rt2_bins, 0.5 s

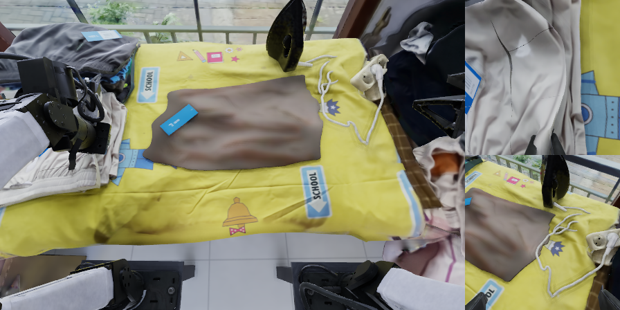R 313 -329 252, 70 47 -54, 55 -83 -2, 91. L 306 344 91, 34 31 -89, 0 -94 -33, 10. Camera 56 14 562, 41 1 -91, 1 -100 -1

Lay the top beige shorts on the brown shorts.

0 128 128 128 128 128 128 0 132 95 127 122 128 128 255
